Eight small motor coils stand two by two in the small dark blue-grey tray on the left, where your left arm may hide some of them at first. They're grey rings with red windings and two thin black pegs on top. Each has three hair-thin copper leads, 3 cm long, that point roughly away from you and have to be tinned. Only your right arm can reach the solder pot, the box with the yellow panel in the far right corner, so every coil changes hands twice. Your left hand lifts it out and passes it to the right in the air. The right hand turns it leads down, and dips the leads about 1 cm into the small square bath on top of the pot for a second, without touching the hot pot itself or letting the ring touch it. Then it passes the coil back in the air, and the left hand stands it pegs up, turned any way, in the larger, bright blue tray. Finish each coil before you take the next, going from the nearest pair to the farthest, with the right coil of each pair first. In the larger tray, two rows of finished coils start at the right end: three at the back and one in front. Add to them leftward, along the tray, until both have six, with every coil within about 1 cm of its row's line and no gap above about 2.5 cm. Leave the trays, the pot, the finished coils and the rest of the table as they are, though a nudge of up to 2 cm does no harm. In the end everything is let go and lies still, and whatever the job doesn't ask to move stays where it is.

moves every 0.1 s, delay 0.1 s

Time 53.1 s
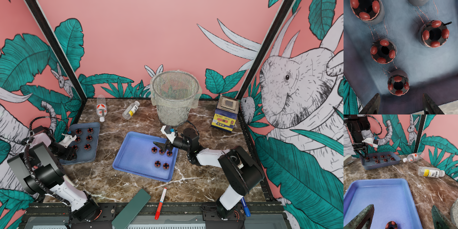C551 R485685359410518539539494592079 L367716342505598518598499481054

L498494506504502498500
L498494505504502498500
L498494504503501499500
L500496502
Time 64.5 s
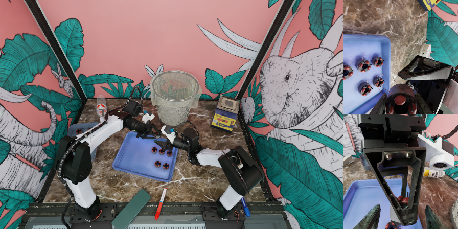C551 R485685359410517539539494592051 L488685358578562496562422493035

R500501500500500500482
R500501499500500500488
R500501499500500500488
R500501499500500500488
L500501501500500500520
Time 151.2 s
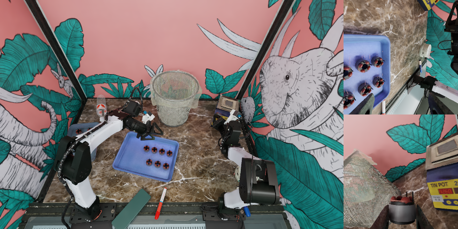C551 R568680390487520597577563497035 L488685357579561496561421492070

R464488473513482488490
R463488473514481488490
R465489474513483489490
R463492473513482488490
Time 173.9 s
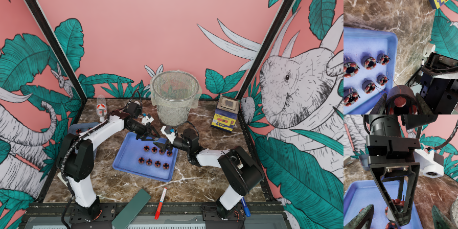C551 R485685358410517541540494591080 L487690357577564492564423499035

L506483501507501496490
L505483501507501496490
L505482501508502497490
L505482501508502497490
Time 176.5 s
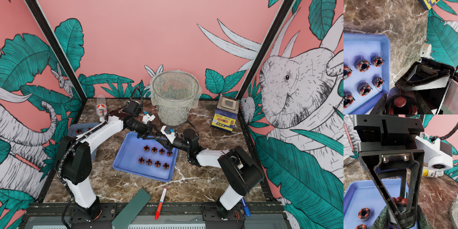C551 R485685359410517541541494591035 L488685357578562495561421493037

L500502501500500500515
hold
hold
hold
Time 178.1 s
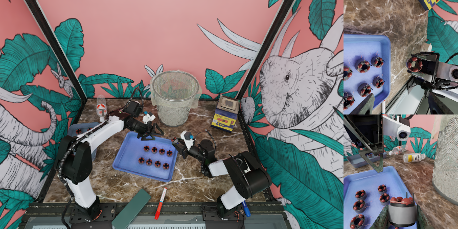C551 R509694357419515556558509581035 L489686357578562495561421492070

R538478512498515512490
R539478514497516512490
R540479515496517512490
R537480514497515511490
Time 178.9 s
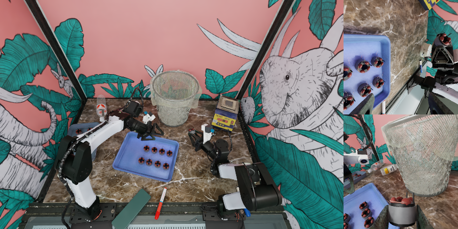C551 R532685366438506578576528558035 L489686357578562495561421492070

R540484521493517512490
R538482522495516511490
R538479524496517511490
R539479525495517511490
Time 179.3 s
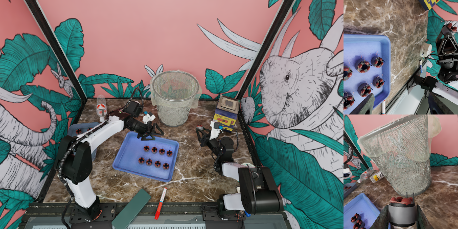C551 R542683372450508586581540543035 L489686357578562495561421492070

R537481523496516510490
R539480524496518510490
R539481525495518511490
R537483524495517510490
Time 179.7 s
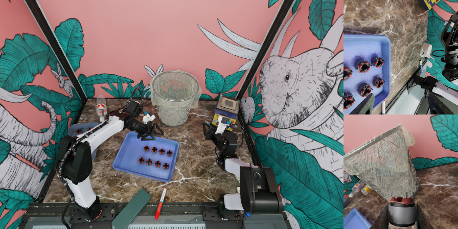C551 R552680379463510592582549528035 L489686357578562495561421492070

R539484526495518510490
R540489528493519511490
R537492526493517510490
R539492527493518510490
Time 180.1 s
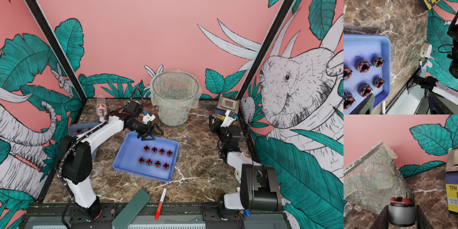C551 R562675387476512596581558512035 L489686357578562495561421492070

R540491528494519511490
R537492527494518510490
R538492528494519510490
R539492529494519510490
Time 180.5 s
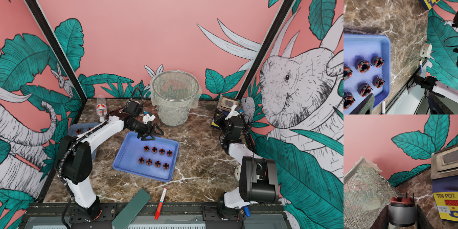C551 R571674396490518598575566496035 L489686357578562495561421492070

R537492527495518509490
R538494529494519510490
R538496530494520510490
R535496527495518509490
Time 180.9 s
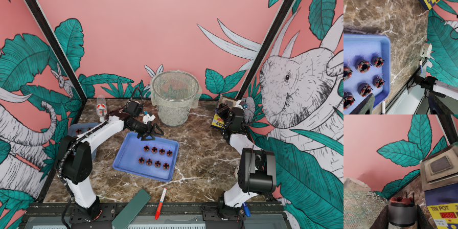C551 R579673406503524597568571480035 L489686357578562495561421492070

R535498528494519509490
R536500529494520510490
R534499528494519509490
R533503527494520509490
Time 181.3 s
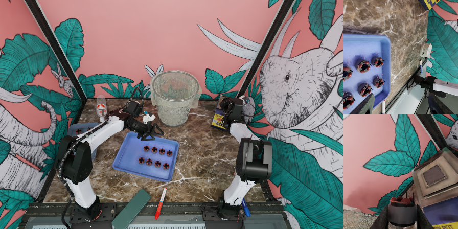C551 R587674417515532594557575466035 L489686357578562495561421492070

R533507527493521510490
R531507525494519509490
R528514525493519509490
R525517521493519509490
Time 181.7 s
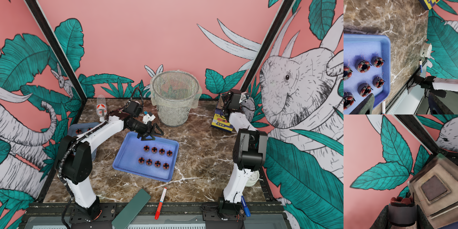C551 R593676427527539588544577453035 L489686357578562495561421492070

R523517520493519508490
R519513511495515506490
R514513502497511503490
R510512496498507501490
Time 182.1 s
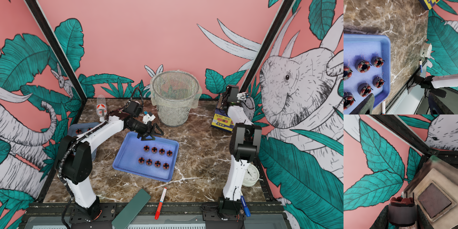C551 R598682435534546582531576443035 L489686357578562495561421492070

R508511497500505499490
R507513497500504499490
R507515498500504499490
R507512499501503499490
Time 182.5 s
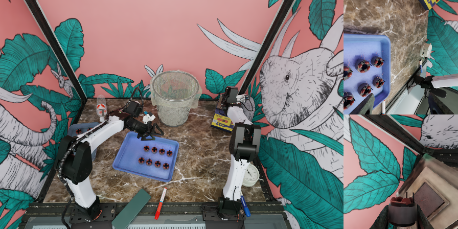C551 R599686434536549579528575441035 L489686357578562495561421492070

R507508500502503498490
R507507500502503498490
R507507501502503498490
R507505501502503498490
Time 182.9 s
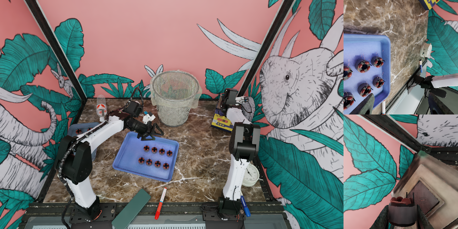C551 R599690433536550579528575440035 L489686357578562495561421492070

R507503500502503498490
R507501499502503498490
R507499499502503498490
R507499499501503498490
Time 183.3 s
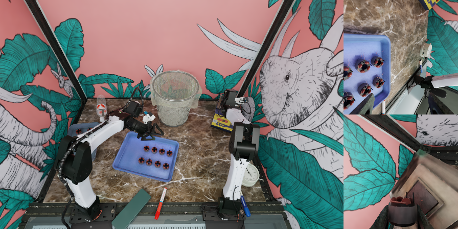C551 R599691434536549579528575440035 L489686357578562495561421492070

R507498500501503498490
R506499500501503499490
R505499500
R504500500
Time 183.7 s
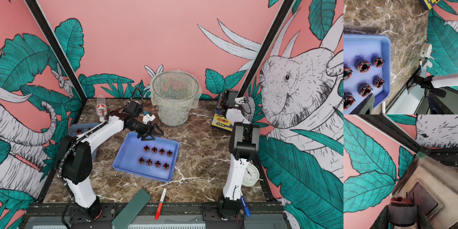C551 R600691434538548579528575441035 L489686357578562495561421492070

hold
hold
hold
hold
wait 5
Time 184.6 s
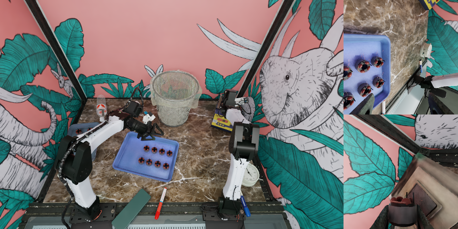C551 R600691434539548579527576440035 L489686357578562495561421492070

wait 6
R499481500
R499463500
R493454486503493496490
R487452470506486491490
R479462456506482489490
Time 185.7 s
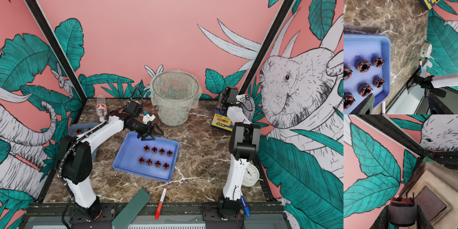C551 R600686433538547580529576441035 L489686357578562495561421492070

R476458457510480487490
R479455470513482488490
R476460472514481488490
R474465471514480487490
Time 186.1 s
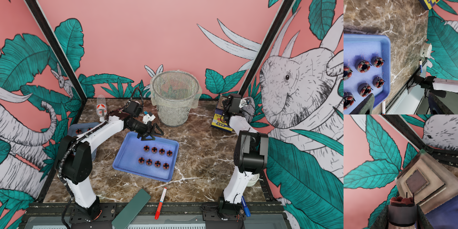C551 R594681419528543586544574449035 L489686357578562495561421492070

R475471471512482488490
R473472470513481488490
R470470470515481488490
R472473471514482488490
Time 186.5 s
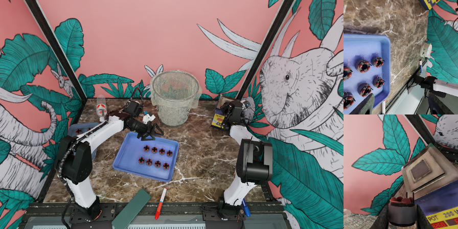C551 R587679410517536592557573462035 L489686357578562495561421492070

R469475471514481488490
R466476471515480487490
R467479472513482488490
R465481471513481488490
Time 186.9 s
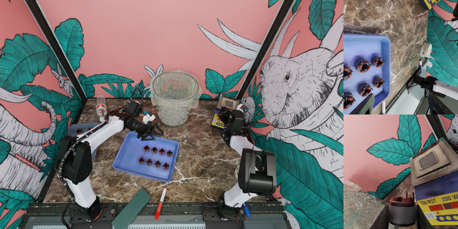C551 R580679400505528596568570476035 L489686357578562495561421492070

R461481471514480487490
R462484472513481488490
R460486471513480488490
R458487471514479488490
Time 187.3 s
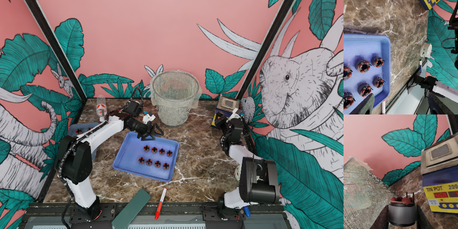C551 R572679392492522597576565492035 L489686357578562495561421492070

R461488472513481489490
R459490472514480488490
R457490471514480488490
R460491473513481489490
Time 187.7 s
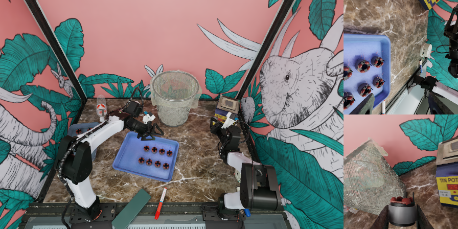C551 R562681385478516596581558509035 L489686357578562495561421492070

R458492472513480488490
R458493472514480488490
R461495473513482489490
R459497472513481489490
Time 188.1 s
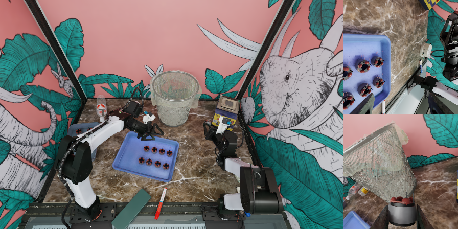C551 R551683378463513592583550527035 L489686357578562495561421492070

R458497472514481489490
R461497474513482490490
R460500474512482489490
R459504475511481489490
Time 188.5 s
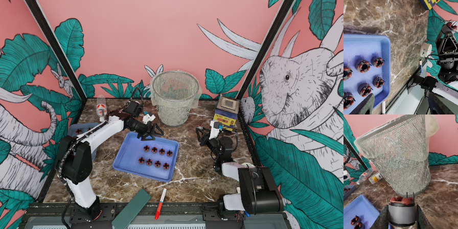C551 R541684372450509586581541542035 L489686357578562495561421492070

R462507477510483489490
R460510476509482489490
R459510476510482489490
R462508477510483490490
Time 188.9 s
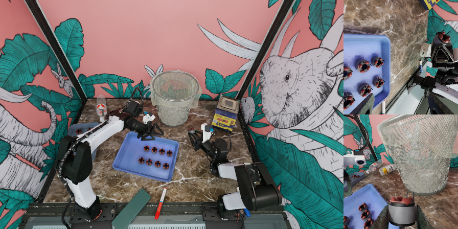C551 R529686366437508577575528559035 L489686357578562495561421492070

R461509478510482490490
R460509478510482489490
R463507480509483490490
R460504483510483490490
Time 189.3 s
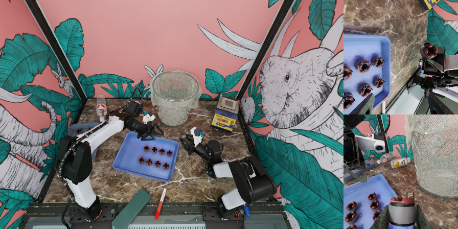C551 R517690360426511566567518572035 L489686357578562495561421492070

R458501487511482491490
R460502488509483491490
R459503489508482490490
R459502490508483490490
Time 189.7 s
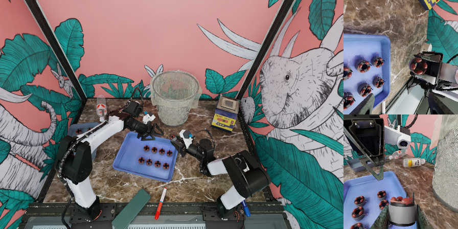C551 R505691358417512554555505583035 L489686357578562495561421492070

R460503491506483490490
R466500494503488492490
R471495498500492494490
R476492500499495496490
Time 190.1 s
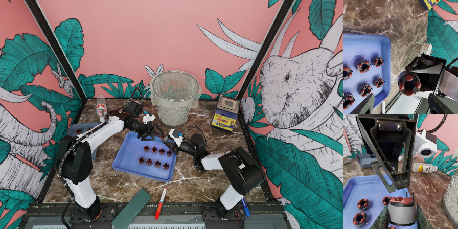C551 R493688357411514544544495590035 L489686357578562495561421492070

R480493501498497497490
R486498500498498497490
R490501500497499497490
R493503499498499497490
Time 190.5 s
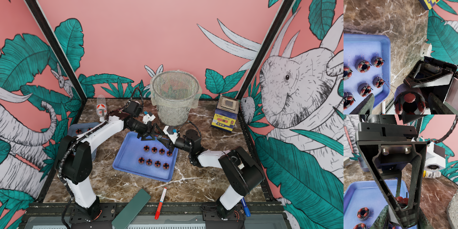C551 R487685359410514542542494591035 L489686357578562495561421492070

R495504497498499498490
R497504496
R497503496
R497503496
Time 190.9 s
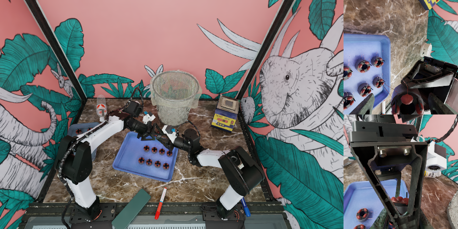C551 R486685359411516543542494590035 L489686357578562495561421492070

R497503496
R498502496
R498501497
R499500498
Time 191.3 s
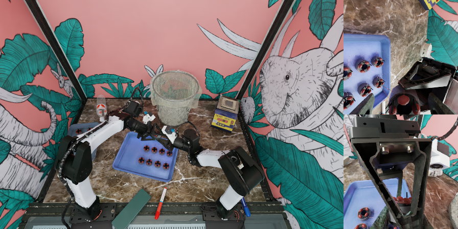C551 R486686359411517542542495591035 L489686357578562495561421492070

R499499498
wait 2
R500498499
R500498499
R500498499
hold
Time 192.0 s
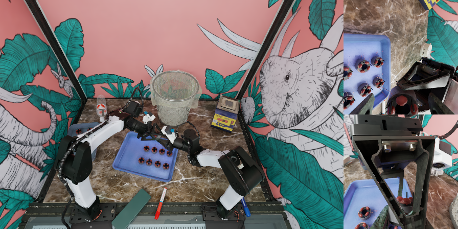C551 R486686358411517541541495591035 L489686357578562495561421492070

hold
hold
L501500499500500500460
L500500500500500500460
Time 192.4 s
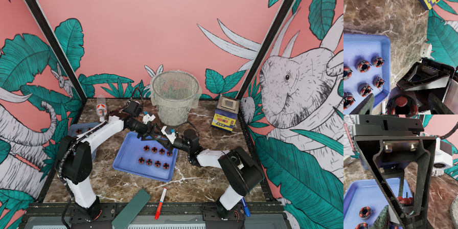C551 R486686358410517541541495591035 L489686357578562495561421492070

L500500500500499500471
R500498501 L499500501500499500487
R500498501 L500500500500499500488
R500497501 L500500501500499500488
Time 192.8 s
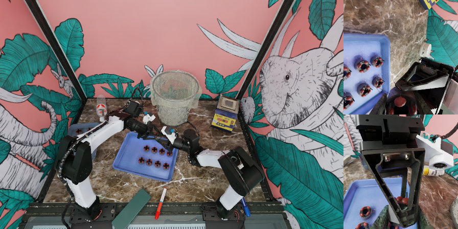C551 R486686358410518541541496591035 L489686357579561495561421493035

R500497501501500500520
R500497501501500500520
R500497501501500501515
L500497502
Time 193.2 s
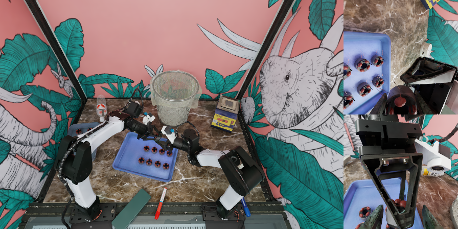C551 R485686358410517541540495591053 L489687357579562494561421494035

L500497502
R501502499 L500497502
R501502499499500499527 L494491504
R501503500499500499527 L487485507
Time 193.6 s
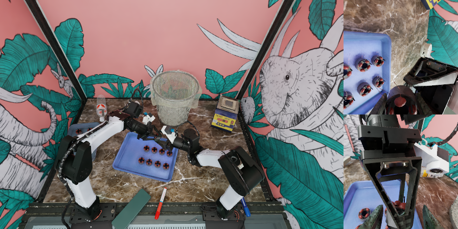C551 R485685358410516541540494591060 L488687357578562494561421494035

R501503499499500499514 L479478510
R501503499 L474472512
R501503499 L472483508506507504490
R501503500 L473497501509513509490
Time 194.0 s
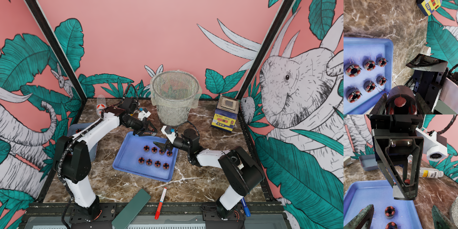C551 R485685358410516541540494591080 L482681361578563499562422494035

R501504500 L474514496511518514490
R501504499 L473529496511519517490
R500503499 L472537496512519519490
R500503499 L471538498513519519490
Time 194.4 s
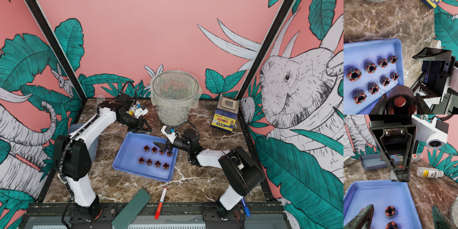C551 R485685358410517541540494591080 L475682361570571497568431476035

L473537500514519519490
L473540499514519520490
L473544498513519521490
L475545499513519521490
